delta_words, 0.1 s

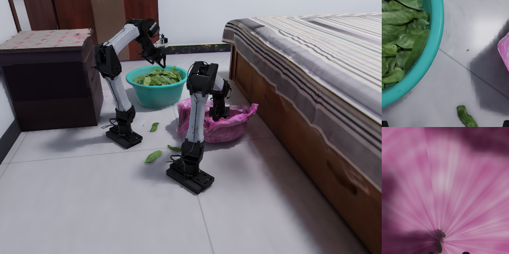R 153 740 1319, 12 95 29, 99 -8 -13, 23. L -174 479 1494, 33 88 35, 72 1 -69, 89. Camera 797, 0 50 87, 100 0 0

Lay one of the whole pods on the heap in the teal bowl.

R right 6 up 47 away 14 tipaway 2 cw 4 tipright 3 open 1 L left 2 down 28 near 14 tipnear 4 ccw 5 tipleft 1 close 7
